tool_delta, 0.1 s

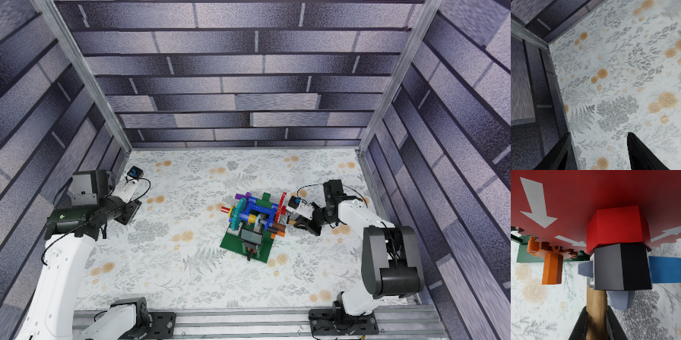R 156 818 415, -61 77 16, 33 6 94, 17. L -377 631 394, -8 74 67, 86 39 -34, 56. Camera 903, 0 78 63, 100 0 0

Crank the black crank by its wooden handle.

R499517502497498494483 L500500500500500500499
